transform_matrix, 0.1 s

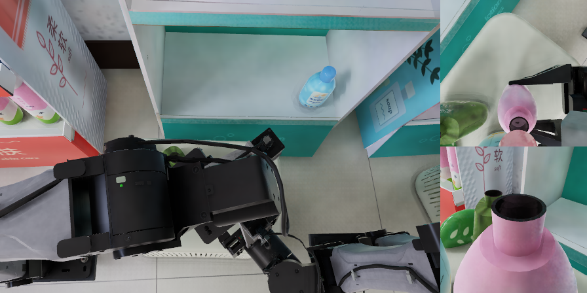R 99 -31 115, 78 61 -15, 62 -78 5, 60. L 94 -20 226, 26 -32 -91, -81 -58 -3, 28. Camera 5 9 703, 31 -6 -95, -2 -100 5
right matrix: 0.086 0.621 0.779 0.099 0.131 -0.782 0.609 -0.031 0.988 0.050 -0.148 0.115; gripper: 0.060
left matrix: 0.523 -0.811 0.262 0.094 -0.745 -0.585 -0.322 -0.020 0.414 -0.027 -0.910 0.226; gripper: 0.028

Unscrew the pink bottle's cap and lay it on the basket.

right matrix: 0.081 0.626 0.775 0.098 0.127 -0.778 0.615 -0.030 0.989 0.048 -0.142 0.118; gripper: 0.020
left matrix: 0.516 -0.812 0.272 0.096 -0.739 -0.583 -0.336 -0.024 0.432 -0.028 -0.901 0.229; gripper: 0.000
